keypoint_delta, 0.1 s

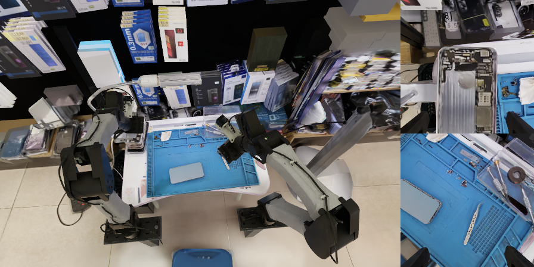R 83 750 397, -40 83 40, 71 1 70, 81. L -304 818 523, 5 90 42, 100 -4 -2, 82. Camera 920, -2 86 51, 100 2 0

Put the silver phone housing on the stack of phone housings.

R500500500497500497503500503 L504461462502499502493498502
